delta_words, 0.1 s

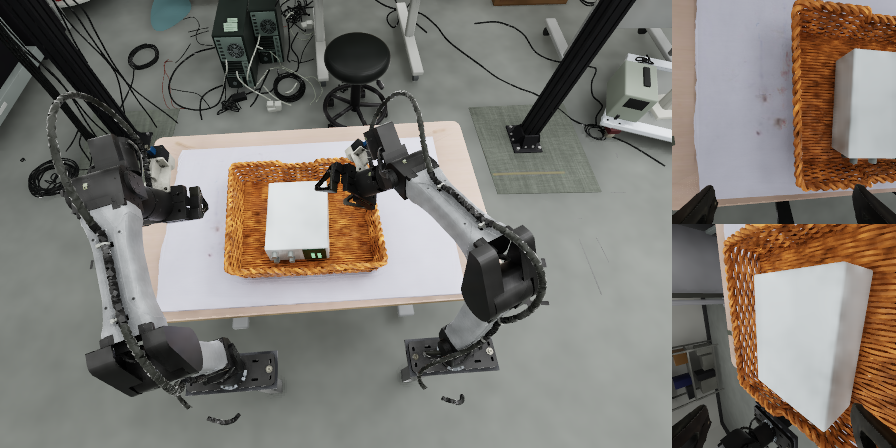R -14 714 446, -73 67 13, 68 74 5, 93. L -326 647 369, 9 91 41, 99 -13 8, 89. Camera 894, -1 89 46, 100 1 0

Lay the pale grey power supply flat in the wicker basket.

R down 4 near 2 tipnear 1 L right 0 tipaway 0 open 1
